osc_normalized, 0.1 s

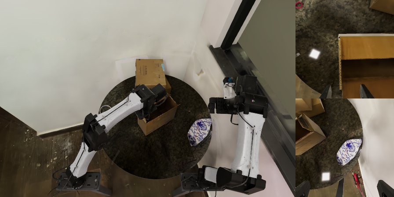R 273 -352 426, 45 2 -89, 0 -100 -2, 95. L 315 -12 269, 20 5 -98, 54 -84 7, 41. Camera -116 -15 1114, 53 -2 -85, 0 -100 2

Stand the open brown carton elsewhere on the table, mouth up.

[0.000, 0.000, 0.000, 0.000, 0.000, 0.000, -1.00, 0.000, 0.000, 0.000, 0.000, 0.000, 0.000, 0.14]
